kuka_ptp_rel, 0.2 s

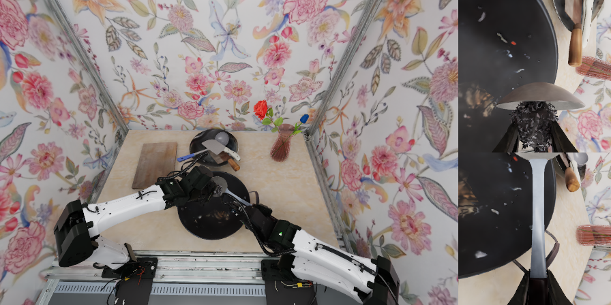R joints 58 46 30 -36 36 -23, 199 -175 129, 76 10 -64, 61 -42 67, 20. L joints -53 86 66 -29 -8 -103, 264 -10 163, 50 -42 -76, 61 -46 65, 33. Camera -124 -72 875, 64 0 -77, 1 -100 1

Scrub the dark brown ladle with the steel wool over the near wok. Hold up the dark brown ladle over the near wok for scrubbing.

R: PTP_REL {A1 0.47, A2 0.53, A3 0.20, A4 -0.34, A5 0.51, A6 0.51}
R: GRIP(0.0)
L: PTP_REL {A1 0.09, A2 0.20, A3 -0.09, A4 0.20, A5 -0.03, A6 0.19}
L: GRIP(0.0)
